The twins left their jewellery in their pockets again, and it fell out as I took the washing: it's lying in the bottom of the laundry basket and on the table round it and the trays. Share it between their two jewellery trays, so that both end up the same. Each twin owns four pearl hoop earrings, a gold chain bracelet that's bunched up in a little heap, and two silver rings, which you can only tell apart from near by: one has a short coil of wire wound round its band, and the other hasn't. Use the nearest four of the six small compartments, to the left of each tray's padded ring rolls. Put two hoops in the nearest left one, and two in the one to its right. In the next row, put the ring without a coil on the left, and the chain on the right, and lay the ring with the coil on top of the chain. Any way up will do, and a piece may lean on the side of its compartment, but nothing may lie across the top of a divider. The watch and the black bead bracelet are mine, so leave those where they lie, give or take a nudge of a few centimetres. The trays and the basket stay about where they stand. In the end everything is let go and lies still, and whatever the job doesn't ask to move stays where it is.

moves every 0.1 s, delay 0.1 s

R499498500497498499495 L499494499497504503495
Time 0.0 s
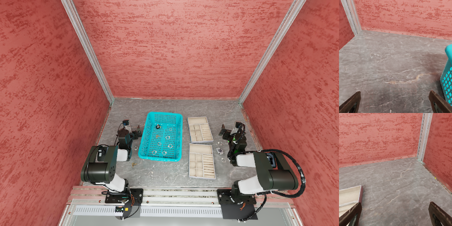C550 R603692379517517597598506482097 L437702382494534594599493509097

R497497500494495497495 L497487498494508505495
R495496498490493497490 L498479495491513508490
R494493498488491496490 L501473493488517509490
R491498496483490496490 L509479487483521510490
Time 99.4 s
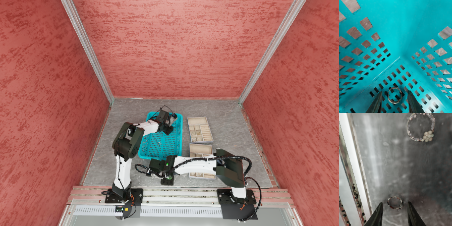C550 R497722304489599498505502600036 L505720390541582539569501427037

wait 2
R501502499500499499500 L499503499
R501504499 L499506499499500501500
R503509499499499497500 L499512498497500501500
R504514499499499496500 L499516497496500502500
R505518498499499495500 L498519496496500502500
R506518498499499494500 L498518496496500502500
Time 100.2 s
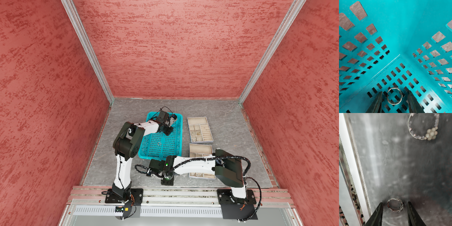C550 R497724304490600498505503600036 L505722390541583538569500427037

R505515498499499495495 L498518496496500502495
R505516498499499495495 L498518495495500502495
R506517498499499495490 L497520493494500503490
R506518498499499494490 L496520491493500503490
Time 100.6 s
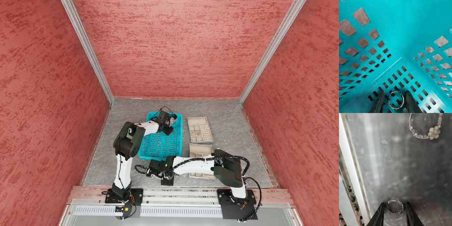C550 R497724304491600498505503600031 L505722391541582540568501427031

R502495499500499499490 L498498494497500502490
R497473501501499503493 L500476497500500500493
R510466504503498503494 L496465486500503501495
R522459507505496504495 L492455476500505501500
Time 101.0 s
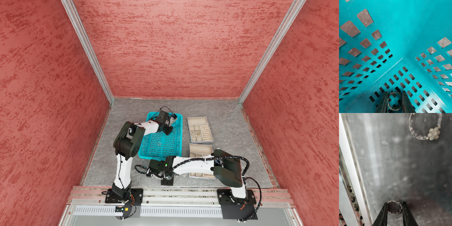C550 R497724304491600498505503600023 L505722391541582539568500427021

R532457510506496505495 L491449468502508501500
R540463510506495504505 L489455462501510502506
R536474512505496502500 L490469463499509503500
R536481514505496501500 L490477460497510504500
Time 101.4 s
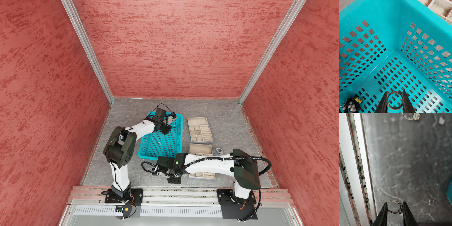C550 R507713305486599502503498600023 L502708384543581539563503423021

R535483516505495502500 L491479456497511504500
R539482518505495502500 L492476452497512504500
R537482522504494503500 L493472452498512504500
R533483524502493504500 L495472451499513504500
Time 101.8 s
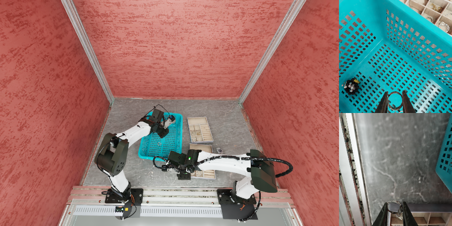C550 R518709310485599506501494600023 L498702373543584533556504417021

R533487525501492504500 L495476449498513504500
R531491527501492503500 L495477451498513505500
R528492528500491503500 L497476454499512506500
R524493530501490504500 L498475456500512507500
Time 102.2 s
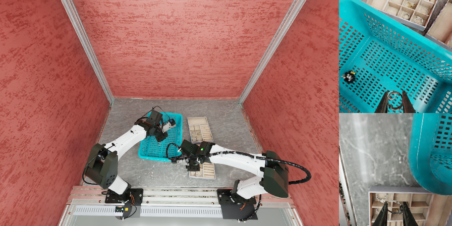C550 R530706321483598508500492600023 L498693361545585529546506411021

R516494519500490504500 L498481467500508506500
R513495520500490503500 L501482469499507505500
R511494525500490504500 L506482469499506505500
R513494533500491504500 L511479465499507505500
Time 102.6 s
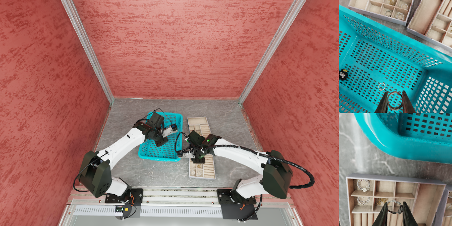C550 R537706330482598508496492600023 L499689350543587522536506407021

R508494530500492503500 L509479471500505504500
R505494530500491503500 L513483474500505505500
R506495532499490503500 L520489474499505506500
R510496537499491503500 L528492471498507507500
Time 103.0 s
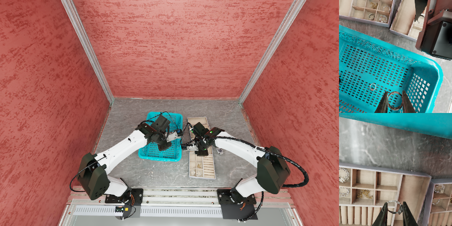C550 R542706340481598507493492599023 L504686341542589518526507404021

R509496529499493503500 L521496478498504507500
R506496526499492502500 L521502483498503508500
R505496528498491502500 L524504485498503508500
R505497535498491502500 L532504486499505508500
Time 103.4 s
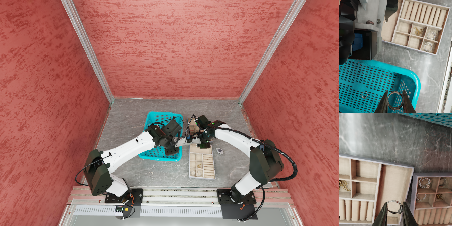C550 R547707351481598506490492599023 L514686333538592512516506401021

R506497528498493502500 L526503487499504506500
R506498525498493502500 L523508490500504506500
R505499524497493502500 L523512492501505507500
R505500530497493502500 L530517493501506507500
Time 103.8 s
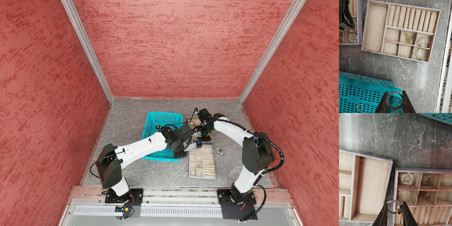C550 R549708362481598505486492599023 L524689329534594508507505400021

R505501524497495502500 L525515493501506506500
R505501521497495502500 L522519494501506505500
R505502519496494502500 L522520497502506504500
R504503523497495502500 L526524499503507504500
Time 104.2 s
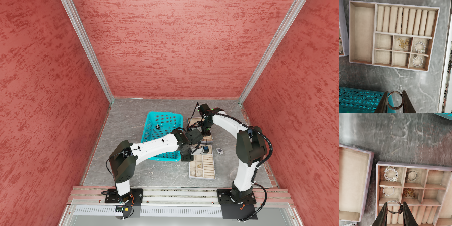C550 R552709372482598504483493598023 L532697327527596504500504400021

R505503519497495502500 L524522498503506503500
R504505512496496501500 L518520499502505503500
R502505508496496501500 L513515500502504502500
R501506507497497502500 L512512501502503502500
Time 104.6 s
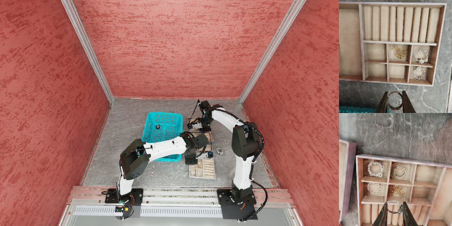C550 R554712379482598503481494598023 L537707325523597502494503400021

R501506506497498502500 L510511499501503502500
R501504505497498502500 L509509498501503502500
R500502506498498502500 L507507499501503501500
R500500504498498502500 L506504499
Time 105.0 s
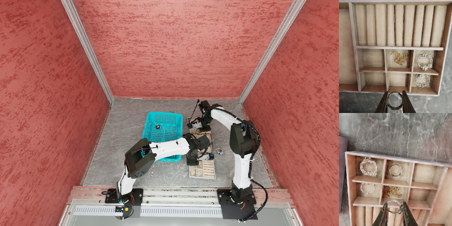C550 R554714381483598501480495598023 L539712325521598501492502400021

R500502500498499502500 L504503498
R500504499497500502500 L502504497500501501500
R500507498497500502500 L499507496
R499509498 L497510495499500503500
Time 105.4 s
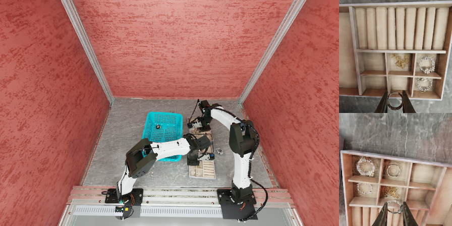C550 R554715382483599501479495598023 L541712326522598501491503400021

R500508498 L497509495499500503500
R500506497 L497508495499500503500
R500505496497500501500 L497506495499500503500
R500505496497500501500 L497505495499500503500
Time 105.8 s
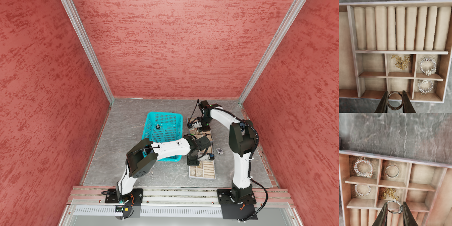C550 R554715383483598501479495598023 L541713326522598501491503400021

R500505496497500501500 L496506495499500503500
R500504496497500501500 L496506495499500503500
R500503497 L496505495
R500501497 L497503496
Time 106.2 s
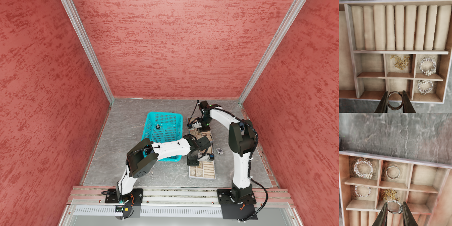C550 R554717382482598500479496598023 L541714326521598501490503401021

R500500497 L497502498
R500499498 L497501499
L497501500
hold
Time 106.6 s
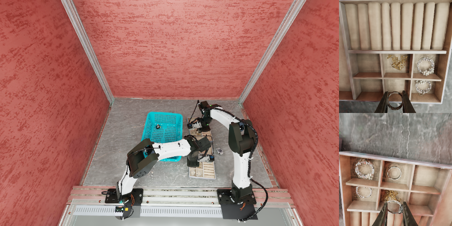C550 R554717382482598499480497598023 L540715325520598500490502401021

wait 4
R501499502 L503499500500500499500
R503499502 L505498499501501498500
R502499502 L505498499
R501499502 L505498500
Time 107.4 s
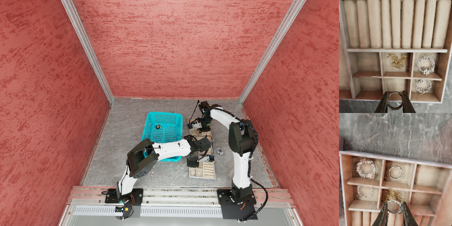C550 R555717382482598498480498598023 L540715324519598500490502401021

R500499501 L505498500
L505498501
L504498501
L505498501
R500504500499500500500 L503505500500500500500
R500509499 L501513500499500502500
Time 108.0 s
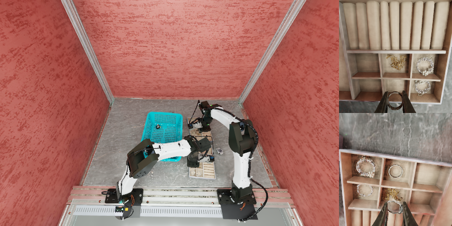C550 R555717382482598498480498598023 L540715324520598501490503401021

R500512498497500499500 L500516499498500503500
R500514498497500499500 L499516499498500503500
R500513498497500499514 L499511500499500502514
R500509499 L500506500499500501500
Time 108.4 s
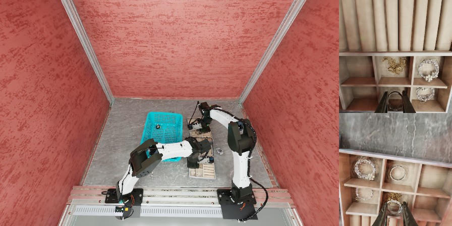C550 R555720381483598495480501598025 L540719324517599499490501401023

R500505499 L500504500499500501496
R501506497498500500493 L499505499499500501492
R499484501504500501495 L503482501501500496500
R498461505510500503495 L507458503504500490500
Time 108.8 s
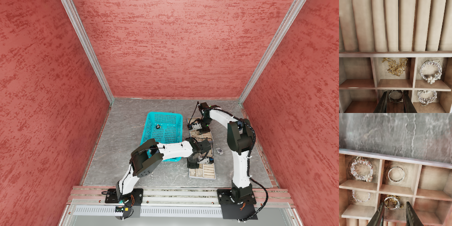C550 R555721381483598496480501598030 L540721324516599499490500401023

R497447502508504506500 L500441507504500489500
R495435498507506509500 L492427511503499490500
R494433490503509511500 L480424512502499493500
R494437483499511512500 L470429513500499495500
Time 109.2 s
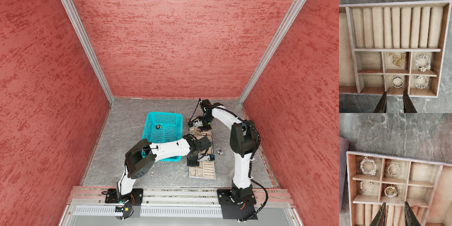C550 R554710382478598501482495598027 L540708325522597502490504401024

R493444470494512513515 L458438512499500498514
R492447462492513514515 L452443509499501499514
R487451459493512513508 L451457507499501500507
R483455459494511513500 L452470505498502500500
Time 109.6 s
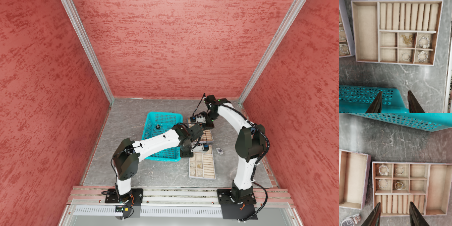C550 R553695375468595499492498600042 L528693331524597503494505400037

R481461460494509512500 L454482503497502501500
R477468460495509511500 L455494503497502501500
R472473459496509510500 L458500506499503499500
R470474459498509510500 L460500508500503497500
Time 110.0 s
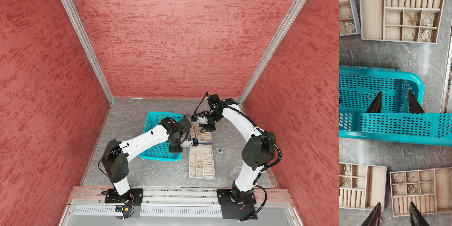C550 R548685364458591498501503600042 L514690334521598502496503400037

R478478474500507508500 L475495506501503496500
R478484477502508506500 L479496508502503495500
R475492476503509505500 L476502510503503495500
R472496470503510504500 L468507511502503496500
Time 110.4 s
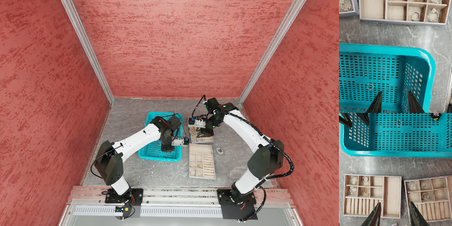C550 R541681354454589497506507600042 L503693337520598501496502400037

R468494471505510504500 L468506515502502496500
R468492477507512504500 L474504516503502495500
R467495480507513505500 L477505515503503495500
R476495489506511504500 L485501509503503496500
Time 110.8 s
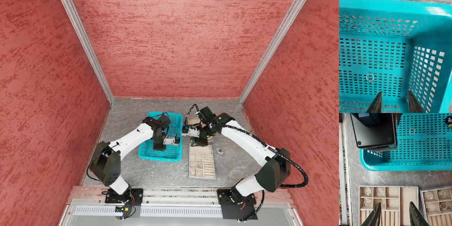C550 R531682341453588498510507599042 L492699342518598500499501400037

R475495491506512505500 L488502510503503497500
R472494489507512505500 L488505512502503499500
R467496482507512505500 L484510514501502500500
R474492487507510506500 L486509512
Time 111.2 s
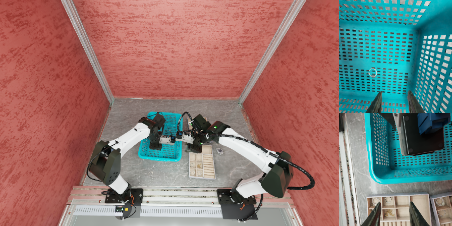C550 R523684333453588502516507599042 L487701345518598502498502400037

R474494491507511506500 L490508512501501501500
R472497491507512505500 L494504513
R466500485506511505500 L494503517503501501500
R471499488506510505500 L495501516
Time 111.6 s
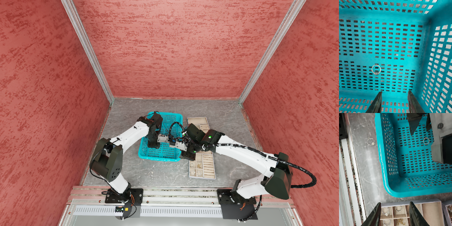C550 R515686325453588505520505598042 L484705349517599501498502400037

R471501492505511506500 L497500517503500501500
R468504491505512506500 L499499517503500500500
R463506485505512506500 L498501518503499501500
R469503489505510506500 L498499515
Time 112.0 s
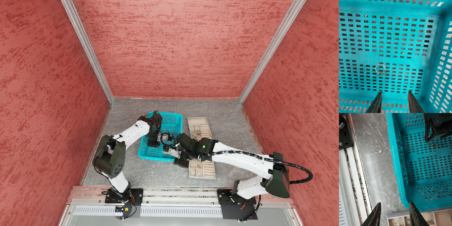C550 R507688318453588509525503597042 L482708352515599502499502400037

R467503493505511508500 L500499515502499501500
R464504496505512509500 L502499515502498500500
R458507493505512510500 L502501516502497501500
R464503493505509509500 L501500513502497500500
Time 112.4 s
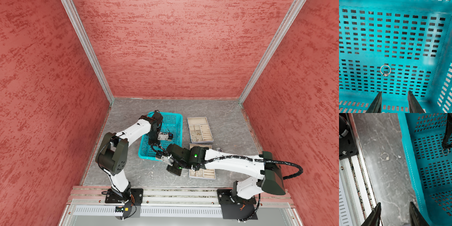C550 R498693312453587513529502596042 L483710355513599502499502400037

R463504499505510511500 L503500513502497501500
R460505505505510512500 L504500513502498501500
R454511505505510513500 L506501514
R461506503505508512500 L504500511
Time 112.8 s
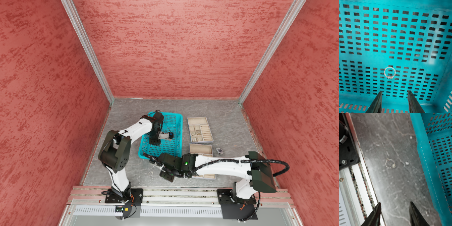C550 R490700309453587516534501594042 L483712358511599503501503400037

R461505506504508512500 L505500510502499500500
R459505509504508514500 L505500511502499501500
R456510510504508513500 L506501512
R462508507504507512500 L505501511
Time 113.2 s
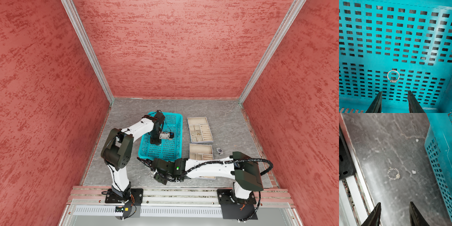C550 R483709309452586518538502592042 L483715359509600503502503400037

R467504508504506512500 L504501508
R470499510504505512500 L504501506
R472498511504505512500 L504502506501500500500
R475500511504505510500 L504503504
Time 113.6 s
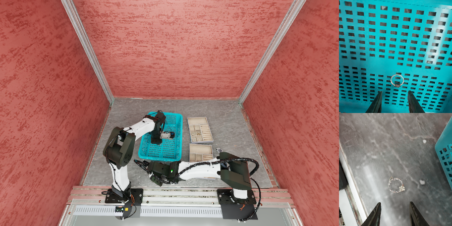C550 R478717309451585519540502591042 L484716361508600504502503400037

R478498511504505509500 L503503503
R479495511504505509500 L503501504
R482492510504504509500 L502501503
R484492508504503509500 L501503501500500500500
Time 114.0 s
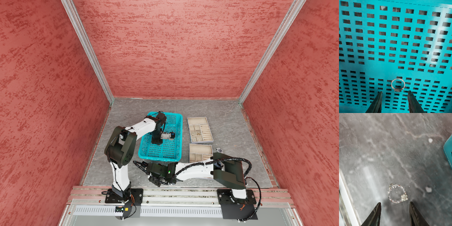C550 R476722310451585520541503591042 L485718361508600503502503400037

R486493507504503508500 L501505499499501500500
R488496506504502507500 L500507497
R491498506503502506500 L500507496
R492497506503502505500 L500505496
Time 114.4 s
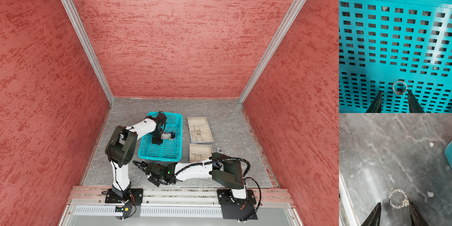C550 R474722310449584520541503591042 L485719362508600504502504400037

R493496505503503505500 L500502498
R493496505503503505500
R493495506503503505500 L500501498
R493495506503502505500 L500501498
R493495505503502505500
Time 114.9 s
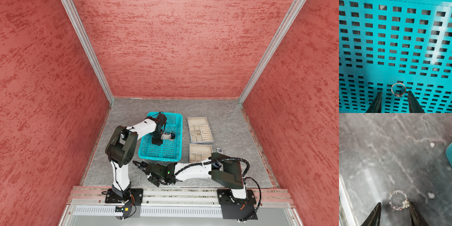C550 R474722310449584520541503591042 L485720362508600504501504400037

R494496505503502504500
R497498504502502503500
R498499503
hold
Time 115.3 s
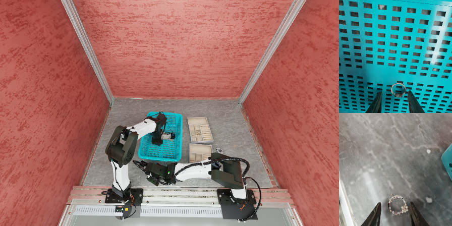C550 R472721311446581523542503591042 L485720361507600504501503400037

hold
hold
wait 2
R503502500500500498500 L499503498498500500500
R505503500 L499507498497500501500
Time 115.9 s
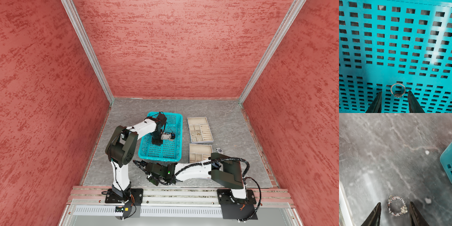C550 R472721312446581523543503590042 L485720361508600503501503400037

R505503500 L498510497496500501500
R505503500 L498512497496500501500
R503501500 L499510498497500501500
R502500500 L499512497496500501500
